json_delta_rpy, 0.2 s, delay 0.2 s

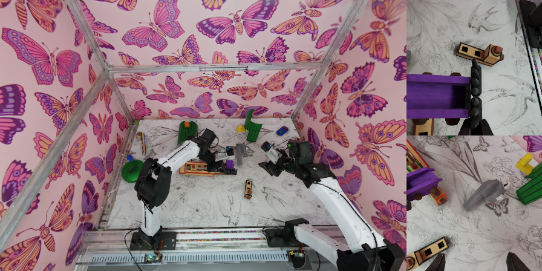R 284 -210 208, 60 41 -69, 70 -69 20, 58. L 274 -28 133, -26 -68 -68, -95 7 30, 10. Camera -105 73 888, 62 0 -78, -2 -100 -1

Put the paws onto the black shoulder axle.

{"right": {"position": {"x": -0.7, "y": 8.5, "z": 1.8}, "rotation": {"roll": -0.8, "pitch": -3.1, "yaw": 4.8}, "grip": 0.62}, "left": {"position": {"x": -15.2, "y": 21.5, "z": 11.6}, "rotation": {"roll": -0.7, "pitch": 2.6, "yaw": 1.2}, "grip": 0.00}}
